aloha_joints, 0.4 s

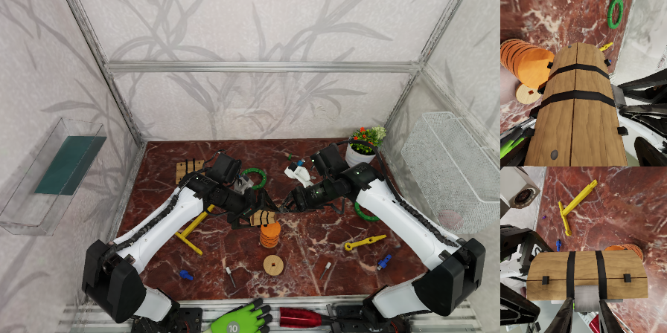R joints 29 86 81 -59 -36 18, 248 -49 230, 2 69 -72, 36 -68 -64, 23. L joints -33 85 75 -52 42 -48, 227 22 225, -6 -76 -65, 10 -65 75, 93. Camera -124 66 885, 63 -1 -78, -1 -100 1
[-0.575, 1.482, 1.311, -0.903, 0.728, -0.837, 1.00, 0.502, 1.493, 1.409, -1.031, -0.637, 0.315, 0.25]

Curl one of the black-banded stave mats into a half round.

[-0.573, 1.482, 1.306, -0.898, 0.737, -0.834, 0.41, 0.503, 1.489, 1.408, -1.031, -0.635, 0.315, 0.00]
